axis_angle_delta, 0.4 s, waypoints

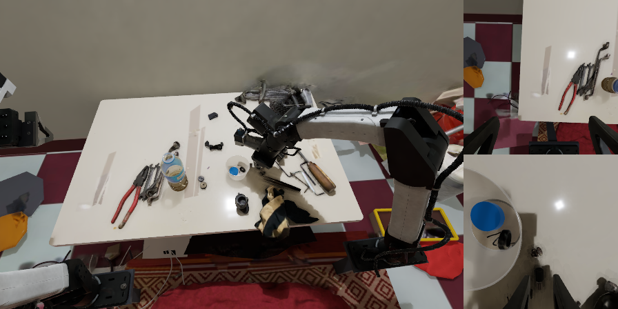R 318 -96 37, 16 23 -96, 83 -56 1, 23. L 273 445 307, 45 -1 -89, 0 -100 0, 94. Camera -77 43 691, 55 -7 -83, -12 -99 0

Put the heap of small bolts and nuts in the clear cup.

right position: -0.2 0.0 -2.1; rotation: -0.63 0.78 0.00 1.8; gripper: 2.4
left position: 0.0 0.0 0.0
